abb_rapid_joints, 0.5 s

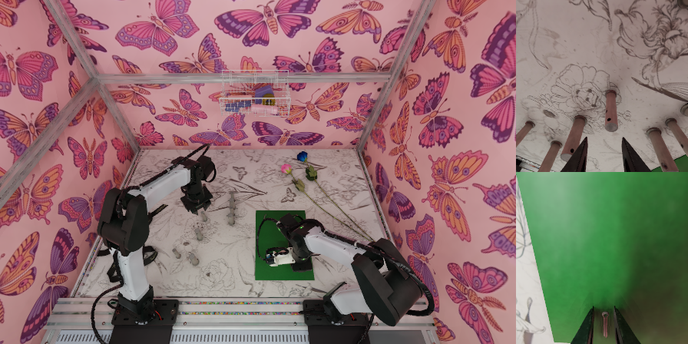R joints 35 79 35 -47 0 -60, 153 -197 15, -1 0 -100, 100 8 -1, 18. L joints -23 112 90 -70 -1 -60, 330 167 87, -5 3 -100, 60 -80 -6, 31. Camera -126 -62 882, 63 1 -78, 0 -100 -1
T_ROB_R: MoveAbsJ [34.8,78.9,35.2,-46.7,-0.1,-60.0], vmax, fine, tool0;
T_ROB_R: g_MoveTo 18.2;
T_ROB_L: MoveAbsJ [-23.3,112.4,89.6,-70.4,-1.2,-60.1], vmax, fine, tool0;
T_ROB_L: g_MoveTo 31.4;

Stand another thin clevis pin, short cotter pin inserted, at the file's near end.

T_ROB_R: g_MoveTo 17.9;
T_ROB_L: MoveAbsJ [-23.2,110.6,87.8,-67.2,-0.5,-59.3], vmax, fine, tool0;
T_ROB_L: g_MoveTo 31.8;
